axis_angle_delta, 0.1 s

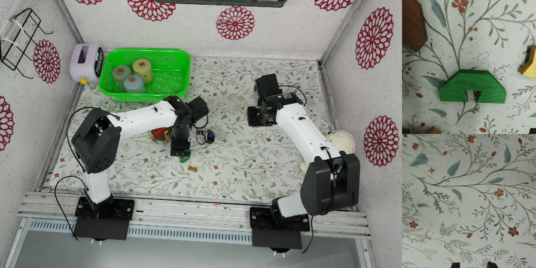R 319 -216 151, 38 7 -92, 16 -99 -1, 22. L 238 46 72, 1 0 -100, -100 0 -1, 93. Camera -164 -44 912, 48 3 -88, 6 -100 0

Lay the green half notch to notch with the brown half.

right position: 0.0 0.0 0.0; rotation: -0.36 0.93 0.07 0.1; gripper: 2.2
left position: 0.0 0.1 -1.0; rotation: -0.07 0.46 -0.88 1.0; gripper: 9.3
